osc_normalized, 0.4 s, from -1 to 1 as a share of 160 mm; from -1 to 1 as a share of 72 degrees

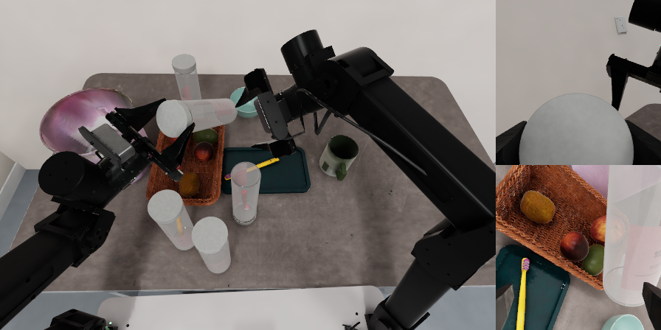R 376 -21 272, 22 64 -74, 78 34 53, 87. L 339 114 341, 70 -68 20, -64 -73 -24, 65. Camera 12 8 700, 53 -4 -85, -5 -100 2

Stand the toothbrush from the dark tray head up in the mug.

[0.201, -0.031, -0.620, -0.216, 0.096, -0.068, -0.07, 0.265, 0.531, 0.286, -0.020, 0.172, 0.247, 0.43]
